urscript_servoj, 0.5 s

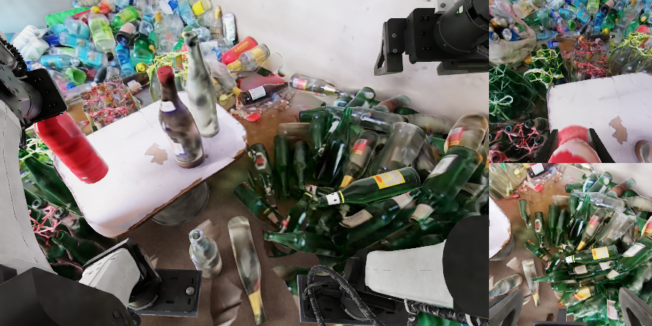R joints -12 77 99 -84 -7 -12, 276 -239 590, 49 1 -87, 3 -100 0, 94. L joints 36 55 57 -40 2 3, 247 375 531, 65 45 -62, 55 -83 -2, 29. Camera -83 -1 832, 58 3 -81, 4 -100 -1
servoj([-0.2095, 1.3391, 1.7279, -1.4611, -0.1159, -0.2119]) # right
rq_move(0) # right
servoj([0.6286, 0.9639, 0.9926, -0.6932, 0.0262, 0.0452]) # left
rq_move(176) # left

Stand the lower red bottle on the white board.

servoj([0.5377, 1.2031, 1.2675, -0.7523, 0.2853, 0.3100]) # left
rq_move(254) # left
